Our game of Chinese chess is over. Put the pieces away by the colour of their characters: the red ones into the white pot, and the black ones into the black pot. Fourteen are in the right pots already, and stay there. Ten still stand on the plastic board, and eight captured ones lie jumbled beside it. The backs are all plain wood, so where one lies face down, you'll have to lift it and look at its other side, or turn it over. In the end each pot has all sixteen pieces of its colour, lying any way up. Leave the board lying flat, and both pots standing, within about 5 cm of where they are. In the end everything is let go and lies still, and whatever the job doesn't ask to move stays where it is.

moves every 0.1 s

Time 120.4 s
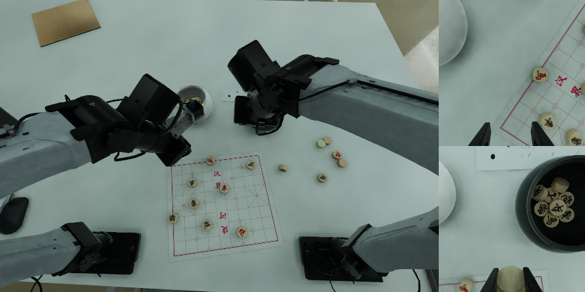C567 R518614318491593536599511498025 L474616297528592526567500426040

R457490528510475499490 L500505454502513498500
R456490528510475500490 L499507453502513498500
R455491527510474501490 L498507453501512498500
R454493526509474501490 L498507454501512498500
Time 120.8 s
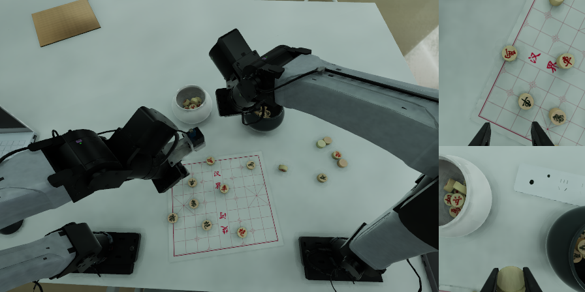C567 R505613327483590540597508524025 L474619281533592522554500416040

R454494526509475501490 L498508454501511498505
R453494526509475501490 L496509454501510499505
R455495524508476501490 L495510456501508499500
R456495524508477501490 L493511460501506499500
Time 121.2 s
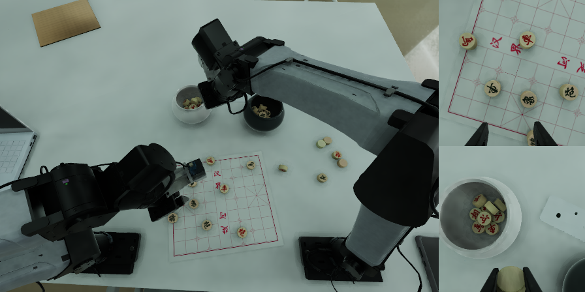C567 R493613334475588541590505543025 L475620268538591518543500409045

R461496521507480501490 L491513466500504500500
R465498517506482500490 L491514471500502500500
R477499509503487500490 L492510483
R480500507502489500490 L492512488501499501500
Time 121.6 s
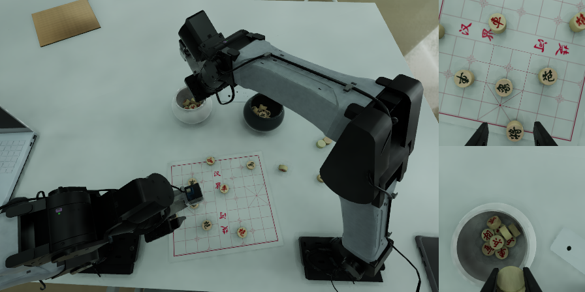C567 R483612341469585543582501557025 L474624257539591515536499407045

R482501506502490500490 L492512491
R484500505502492501490 L493512492
R485502505502492501490 L493512495500498501500
R485502504501492501490 L494511499
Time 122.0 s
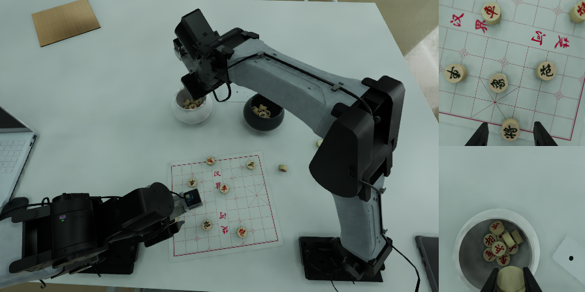C567 R480613343467585542579500562025 L473627255538591514535500406045

R485500505501494502490 L494510499500498501500
R486500504501494502490 L493511499500498502500
R487501503501494501490 L494511499500498503500
R488500502501495501490 L494511499500498503500
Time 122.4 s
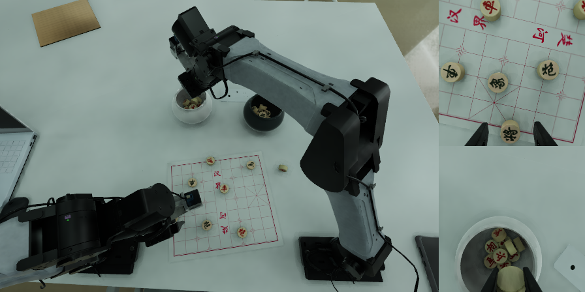C567 R478613345466584542577499564025 L472629255537592514536500407045

R488501502501495501490 L493512499500498503500
R488501501500496501490 L493511498500499503500
R488501503500497502490 L492511498500499503500
R489501503500497502490 L492511498500499503500
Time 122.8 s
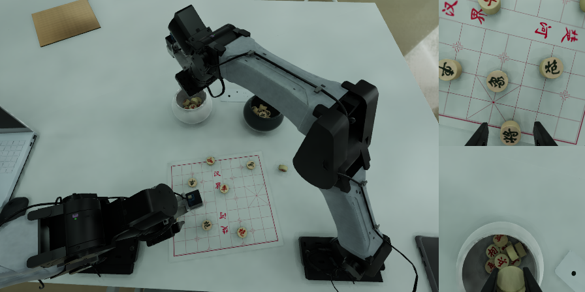C567 R476613346465584542576499565025 L472631255535593513536500407045

R491502500500497501490 L493509498
R492501499500497501490 L494507499
R493501499500497502490 L494506499
R493500500500497502490 L494506499
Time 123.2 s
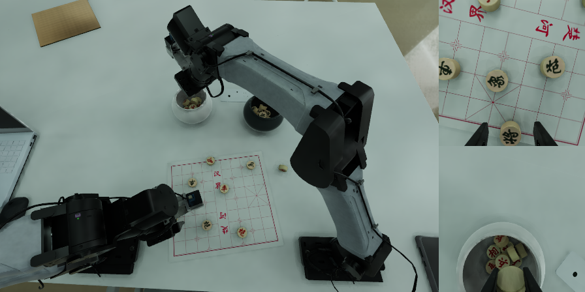C567 R475613346465584541576499565025 L471631255535593513536500407045

R493500500500497502490 L494506499
R494500501 L495504499
R496500500 L497501499
R497500500
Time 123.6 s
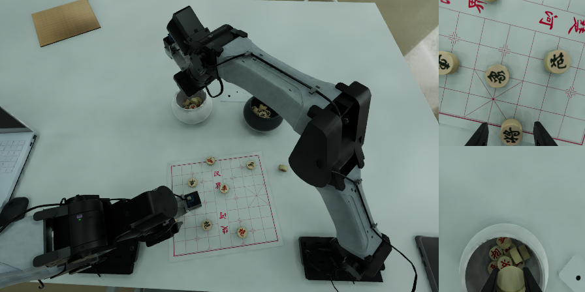C567 R474613346464584540574500567025 L470633255533593514537501407045

R498499501
R499499501
R499499501
hold
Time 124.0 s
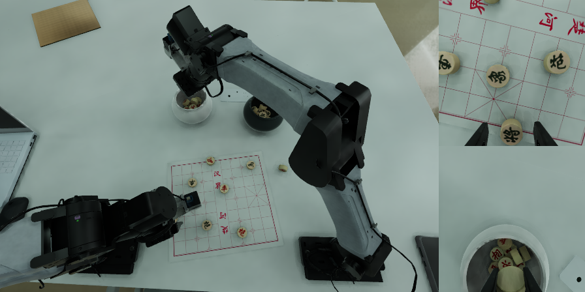C567 R474613346463584540574500567025 L470632255534593514537501407045

hold
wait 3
R501507499499501499490
R501513500498501498490
R502519499498501497490
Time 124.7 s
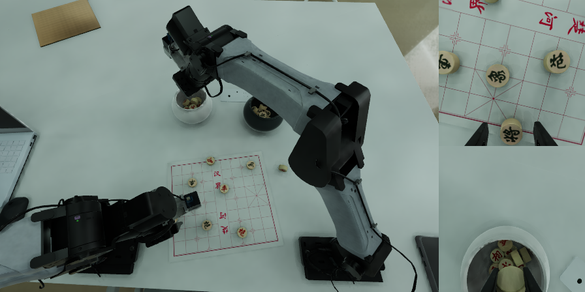C567 R474614346463584540574500567025 L470633254534593514537501407045

R502523499497501496490
R503526499496501496490
R503526499496501496490
R503521499497501497490 L497509499498500505500
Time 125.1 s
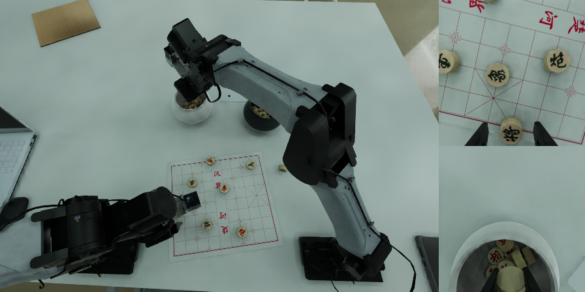C567 R474621346465586537574500568025 L470633254533593514537501407045

R503515500498501498490 L493517497496500510500
R503509500499501498514 L490521496495500512500
R503508500499501498513 L491519496496500511500
R503494501501501500509 L494512498497500507500
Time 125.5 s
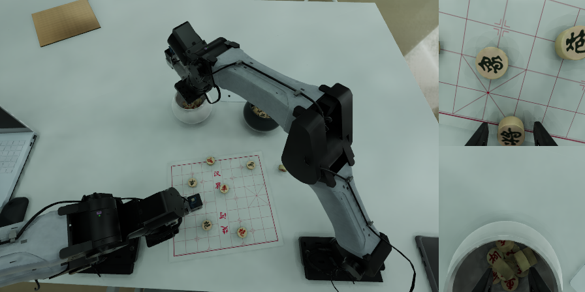C567 R474622346466586537574500568036 L467639253522597509537501407045

R502480501503501502500 L496509499498500505500
R508468496503503502500 L497507499498500504491
R515456491503504503500 L497506499498500504491
R515453491503504503500 L498505499499500503495
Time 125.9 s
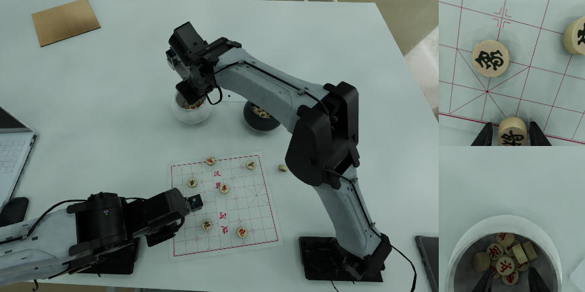C567 R475620344466587536574501567036 L466640253519598509537502407037

R522452488503508504500 L498505499498500503477
R530460484502512504500 L497505498498500503477
R540474479499516502500 L498497499498500503488
R542477483500519503500 L498488500498500503490
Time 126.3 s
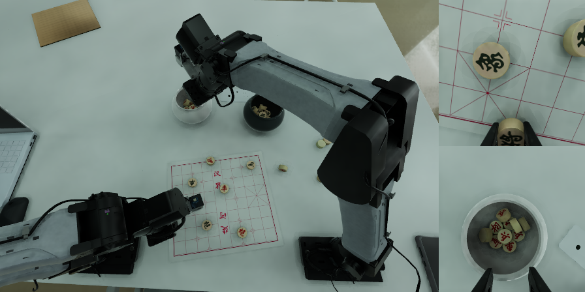C567 R483613336468587537579502561036 L466640253518598509537502407024

R542477487501521504500 L507478509498499502490
R542479488501522505500 L517470519499498499490
R532480496502517504500 L516477517
R534482497502518504500 L516482519500499499490
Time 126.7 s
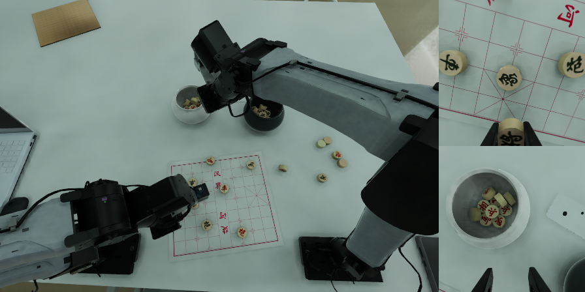C567 R493611331473588540587505548036 L470632258520598510539502408024

R538485496502520504500 L516484520500499500490
R547489489500523503500 L523480528500498498490
R550487490501524503500 L528478532501498496490
R549486492501525504500 L529480533502498496490
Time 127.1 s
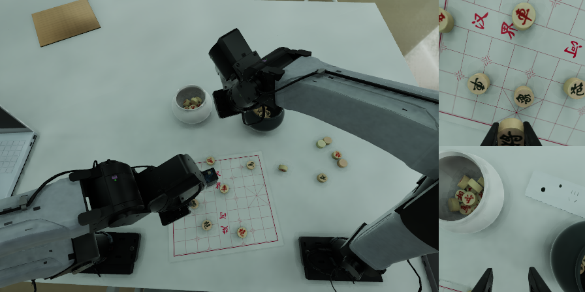C567 R505612326479589541595507532036 L477627266520597512542503409024

R549489492501526504500 L528482532501498496490
R550492493500526503500 L529483533501498496490
R551494492500526503500 L529483534502497495490
R551495492500526503505 L530484535502497495490
